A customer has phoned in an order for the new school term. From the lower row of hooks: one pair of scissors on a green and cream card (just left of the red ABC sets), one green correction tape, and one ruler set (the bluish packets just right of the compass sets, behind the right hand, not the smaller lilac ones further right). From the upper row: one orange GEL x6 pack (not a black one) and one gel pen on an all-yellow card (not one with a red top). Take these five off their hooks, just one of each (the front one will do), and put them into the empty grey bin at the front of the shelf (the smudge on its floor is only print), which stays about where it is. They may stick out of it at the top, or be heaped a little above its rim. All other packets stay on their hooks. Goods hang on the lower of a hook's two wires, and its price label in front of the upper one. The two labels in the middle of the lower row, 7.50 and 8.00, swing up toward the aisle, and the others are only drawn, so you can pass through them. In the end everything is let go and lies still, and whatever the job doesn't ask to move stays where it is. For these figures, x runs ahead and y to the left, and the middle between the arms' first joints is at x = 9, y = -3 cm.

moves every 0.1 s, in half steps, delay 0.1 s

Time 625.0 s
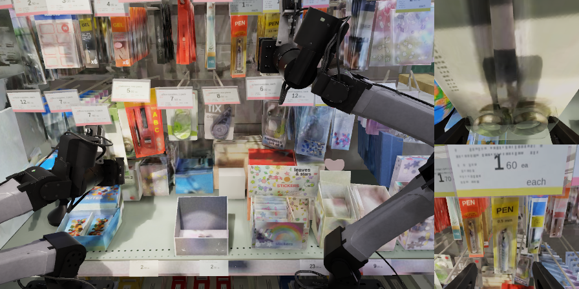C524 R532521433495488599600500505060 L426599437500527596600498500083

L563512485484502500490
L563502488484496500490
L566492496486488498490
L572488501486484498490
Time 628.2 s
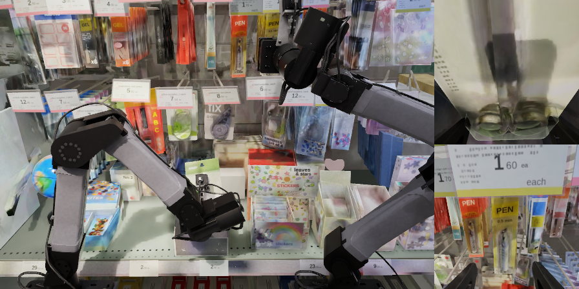C524 R532521433495488599600500505060 L489636434499544590600496503083

L484516500498500512490
L492506501498500506490
L496502499
L496502499
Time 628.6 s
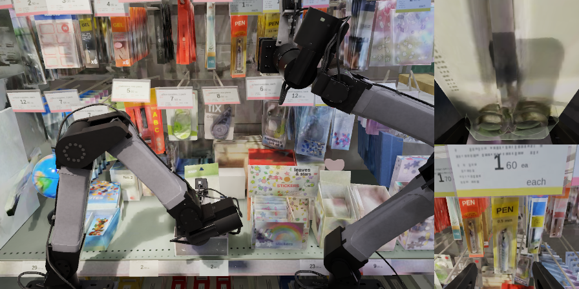C524 R532521433495488599600500505060 L488638434498545590600499503083

hold
hold
L498500499502500501514
L498500499502500501509
L498500499502500501509
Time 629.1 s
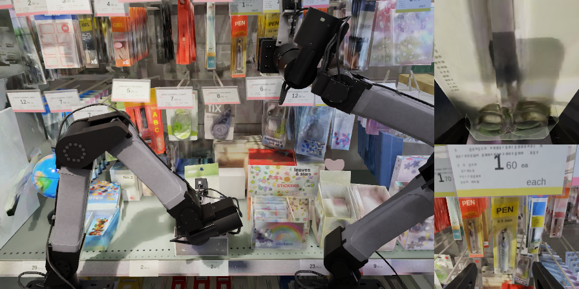C524 R532521433495488599600500505060 L488638434498545589600499503090

hold
hold
hold
L499492492
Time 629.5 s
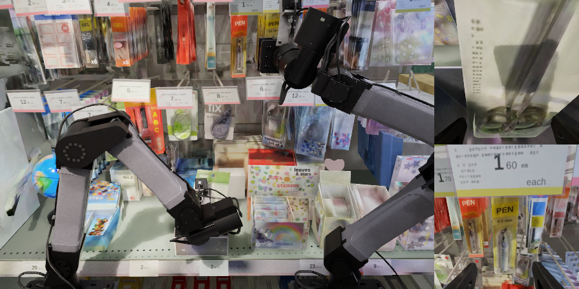C524 R532521433495488599600500505060 L488638434498545589600499503091

L500482482
L502462473503502500479
L510442464507506495479
L516410472515510489488
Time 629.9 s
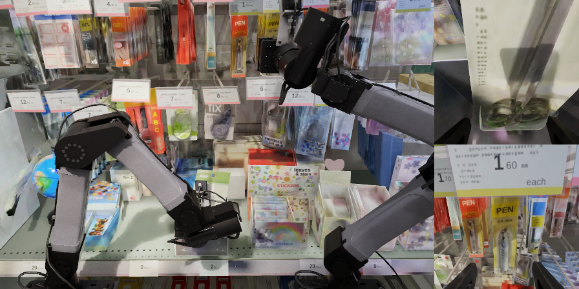C524 R532521433495488599600500505060 L486639430497546589600505501071

L518384482521514484500
L512364495530516483500
L503362503536518489500
L491366508541516493500
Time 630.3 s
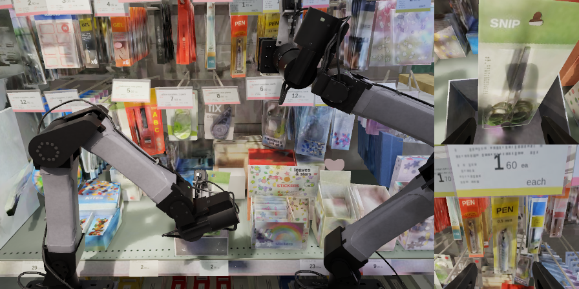C524 R532521433495488599600500505060 L487624428506537593600501493070

L488362508543512492500
L484364510542508488500
L481368510540504487500
L480382514534502484500
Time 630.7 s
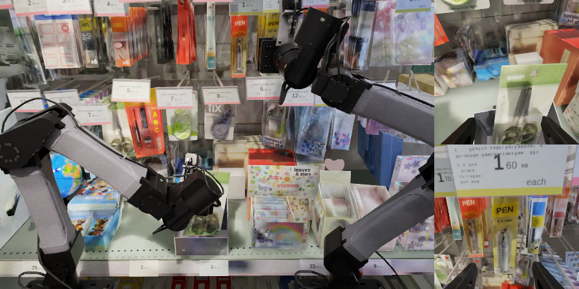C524 R532521433495488599600500505060 L483609430512519597599505486070

L480390520533500483500
L479394522530500481500
L474394525530500481500
L468390525531500476500
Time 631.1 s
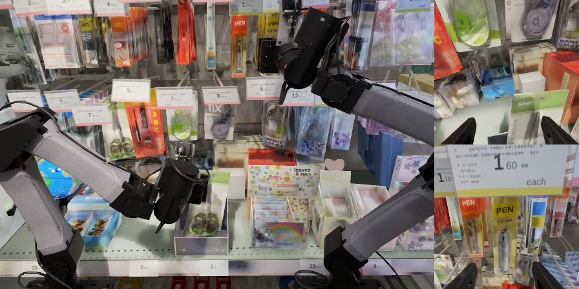C524 R532521433495488599600500505060 L479599433513506599599508487070

L464388524534500476500
L467392530534502476500
L471394533535504477500
L485402540534506476500
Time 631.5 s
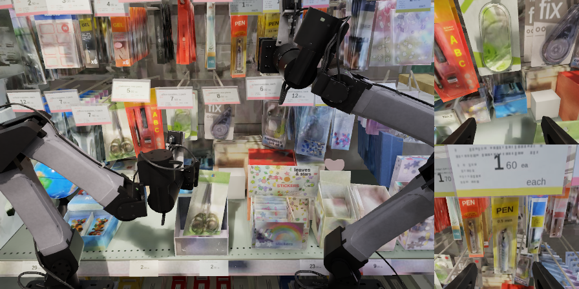C524 R532521433495488599600500505060 L472590439506494600600507495070

L498416540532510480500
L510434532529512485500
L516440521526514485500
L518440507523516483500
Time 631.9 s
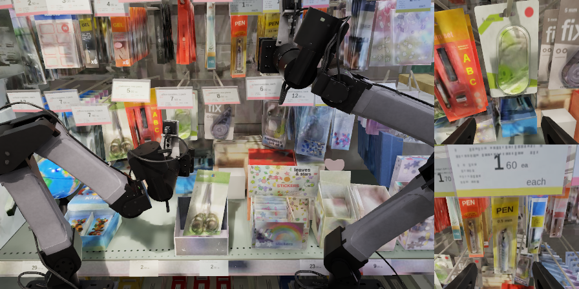C524 R532521433495488599600500505060 L470586446503486599600507498070

L518442500518516482500
L515444497516516482500
L514448496514514483500
L514448496514514483500
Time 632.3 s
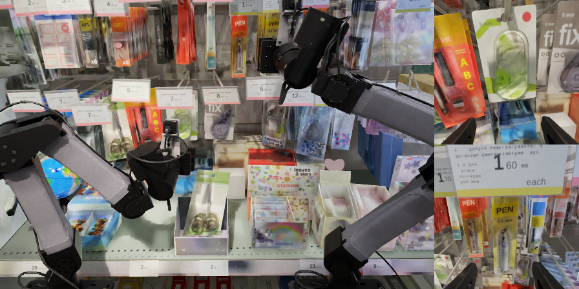C524 R532521433495488599600500505060 L471585446504484599600507497070

L514448496514512483500
L511452496513512485500
L505462497510508488500
L503478497506506492500
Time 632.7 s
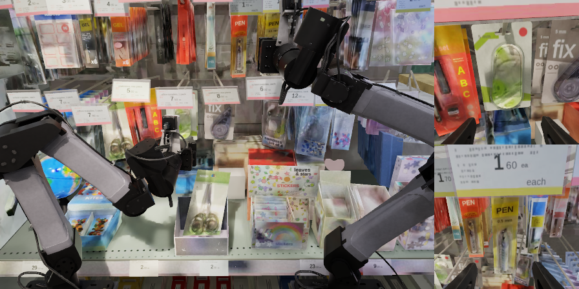C524 R532521433495488599600500505060 L472581446508479598600502492070

L500486497504502495500
L498492499
L497496500
hold
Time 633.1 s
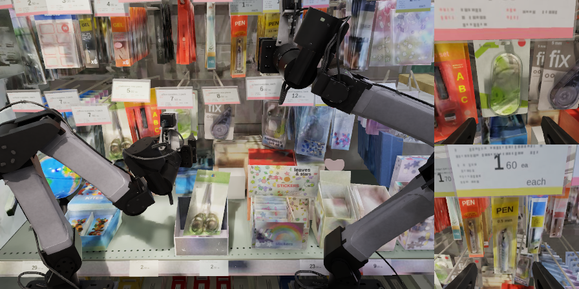C524 R532521433495488599600500505060 L473579446509477597600500491070

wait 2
L500504500
L500504500
L500504500
L500504500
L500504500
L500504500
L501494511503498500500
L502482523506496500500
L503466542511494499500
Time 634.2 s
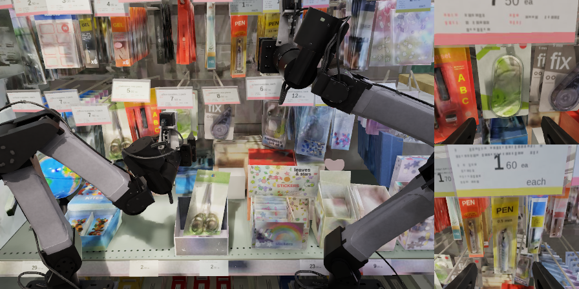C524 R532521433495488599600500505060 L472577447506476597600499493070

L510460553516496500500
L516466553516498503500
L517470548517500504500
L519478540516504503500
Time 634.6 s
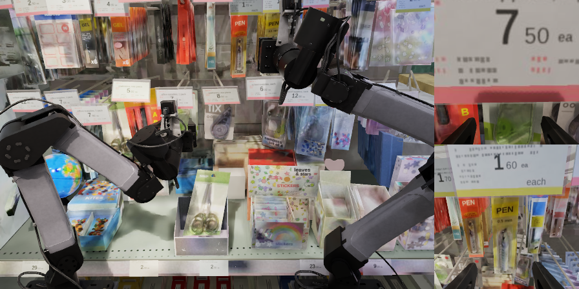C524 R532521433495488599600500505060 L471570456501469595600498499070

L518486534515506505500
L517492523510506503500
L515496516507506504500
L515500507506506502500
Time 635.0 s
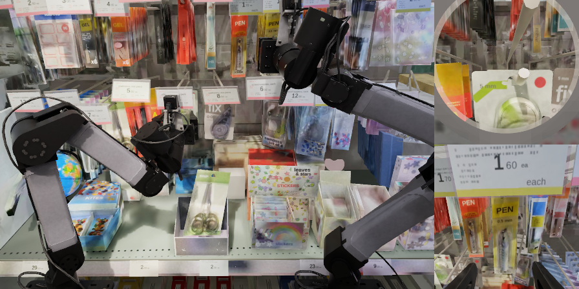C524 R532521433495488599600500505060 L472568460501464593600498499070

L513504506503506503500
L513508503
L512510505
L512510505
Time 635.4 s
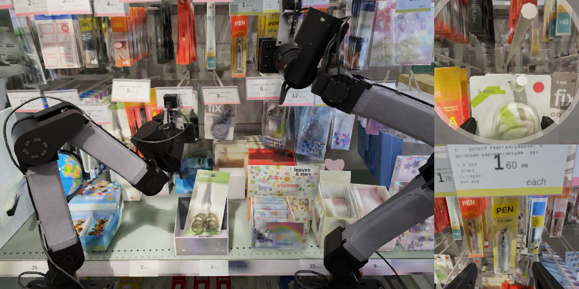C524 R532521433495488599600500505060 L472567460502463593600498498070

L512510505
L510510503
L506506502
hold
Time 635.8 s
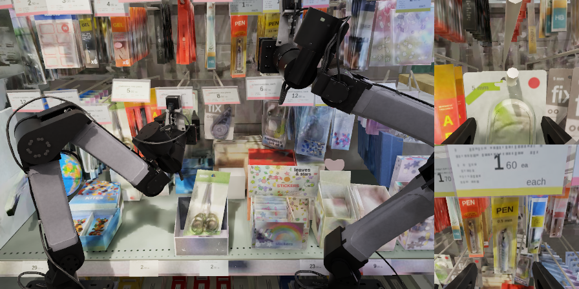C524 R532521433495488599600500505060 L473568461504463593600500496070

hold
hold
hold
hold
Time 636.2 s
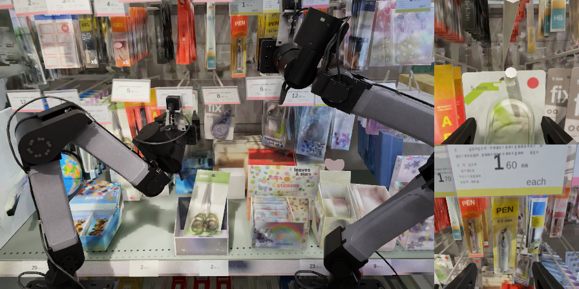C524 R532521433495488599600500505060 L473568461504463593600500496070

L500500500500500500460
L500502500500500500460
L500500500500500500460
L500500500500498500460
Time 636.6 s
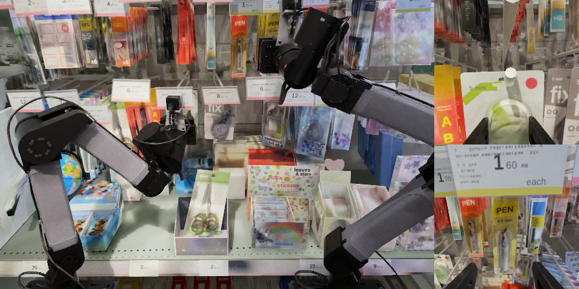C524 R532521433495488599600500505060 L473568461504463593600500496040

L500500500500498500461
L500500500500498500461
hold
L498500493497500500490
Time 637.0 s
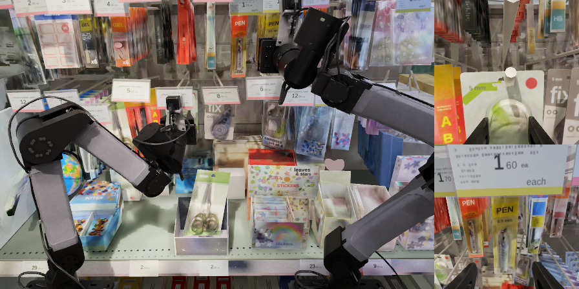C524 R532521433495488599600500505060 L473568461504463593600500496040

L499500486
L499498473494502500490
L496496462492502501490
L493496452489502501490
L487498450486500504490
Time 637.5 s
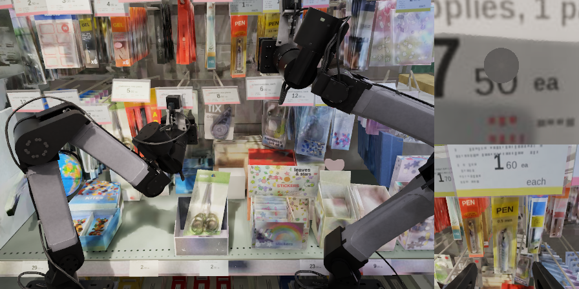C524 R532521433495488599600500505060 L474566457505463593600497493040

L487506457485498505490
L485504459486498507490
L486502461489498507490
L486502461490498505490
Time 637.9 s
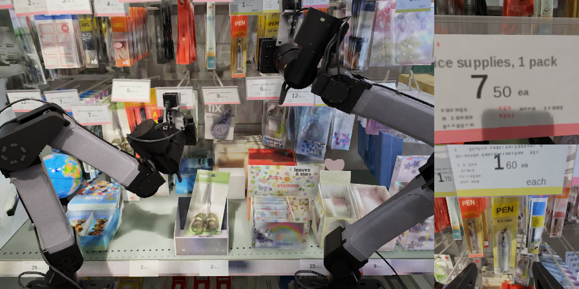C524 R532521433495488599600500505060 L474565451506468595600498493040

L487504466493498505490
L486504467493498505490
L485514471493500505490
L484526476489502507490
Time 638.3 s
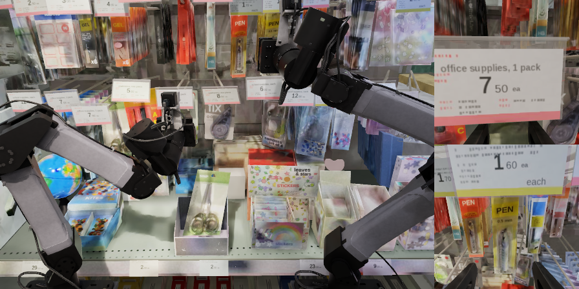C524 R532521433495488599600500505060 L474564447507469595600496491040

L487544481488502508490
L490554484487502510490
L493564481486500507490
L492566475486500507490
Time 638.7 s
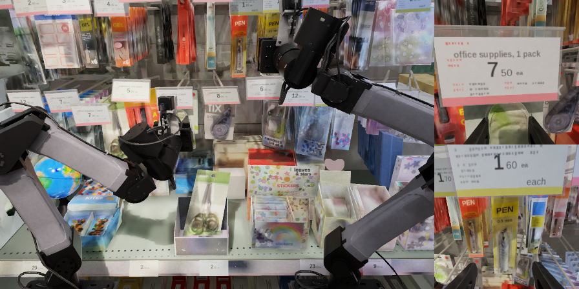C524 R532521433495488599600500505060 L474569444510473596599499490040

L490562463483500504490
L489556454483498501490
L485542456484496500490
L479532463484494500490
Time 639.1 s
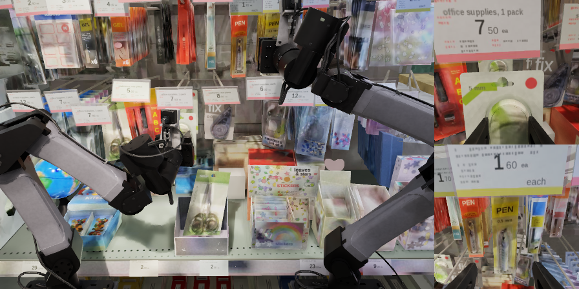C524 R532521433495488599600500505060 L476577438513480597599501487040

L473520479488492498490
L475518489492492501490
L480520496493494505490
L485522495495496506490
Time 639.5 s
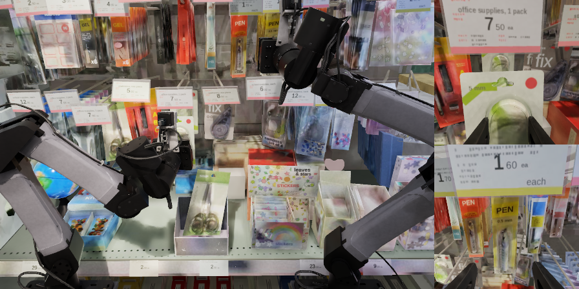C524 R532521433495488599600500505060 L474577436510482598599498489040

L488520495495498506490
L488520495495498506490
L491514495496498505490
L494508498
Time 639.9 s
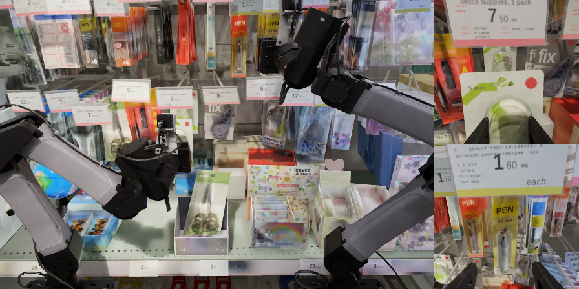C524 R532521433495488599600500505060 L473579436510484598600499490040

L498504499
L498502499
hold
hold
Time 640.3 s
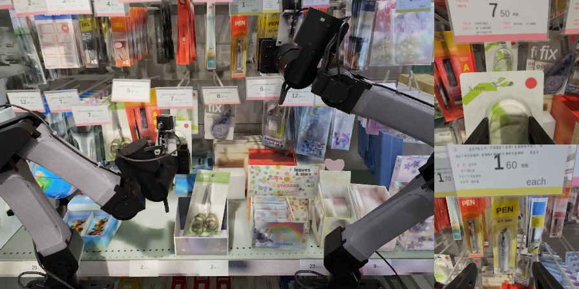C524 R532521433495488599600500505060 L472579435509485598600500491039

hold
hold
L506506502497502500490
L510512506494502500490
L519526508489500501490
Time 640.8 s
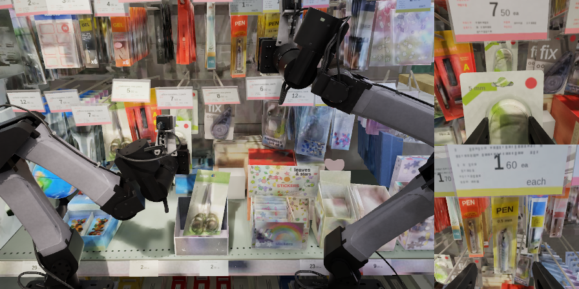C524 R532521433495488599600500505060 L473580435510486598600500490039

L527532512483500501490
L535540511479496500490
L542544512476494501490
L544552506477488502490
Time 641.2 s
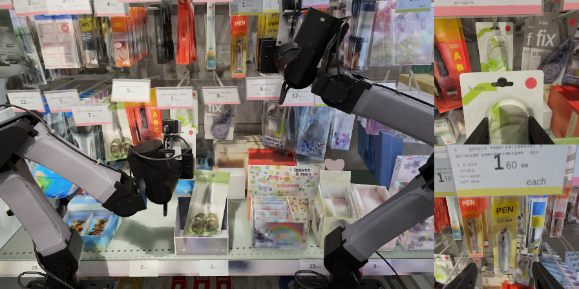C524 R532521433495488599600500505060 L477585436510494599599500490039

L543562502478486505490
L535560496482484506490
L526552494485480505490
L516550493492480503490
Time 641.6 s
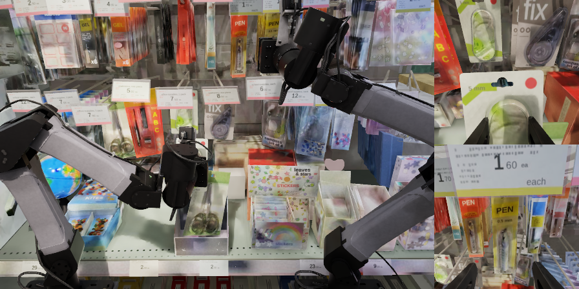C524 R532521433495488599600500505060 L484594436507505600600502493039

L511550493496480505490
L501560496500482506490
L501562498503484503490
L498562499506488500490
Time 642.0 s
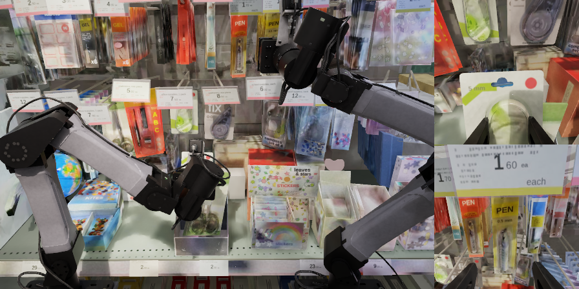C524 R532521433495488599600500505060 L486604434501509600600505498039

L496568499505490497490
L491574498507492495490
L494574498508492494490
L493568496508492491490
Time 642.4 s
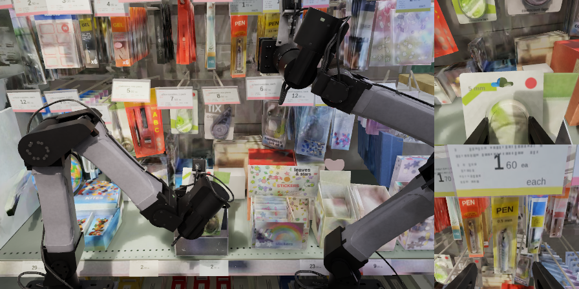C524 R532521433495488599600500505060 L485617434500509600600509499039

L492560494509492489490
L490548494509492487490
L487544494510492488490
L485532495509490489490
